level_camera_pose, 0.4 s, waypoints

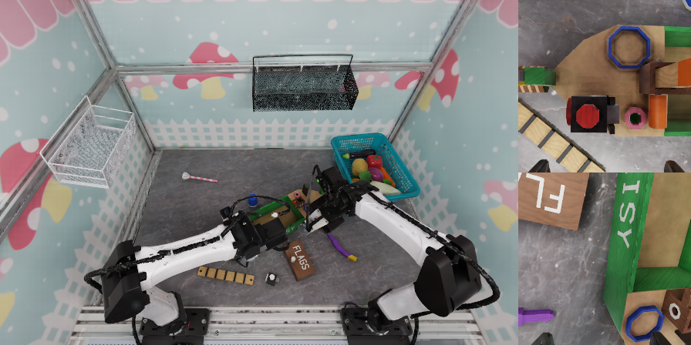R 187 747 395, -25 95 19, -56 -30 77, 57. L -62 730 307, -18 88 43, 87 -6 49, 67. Camera 886, 0 78 63, 100 0 0
R547687349475595519444470577057 L485682327482588543587494549067

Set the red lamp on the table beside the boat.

L482683327476587543587500549067
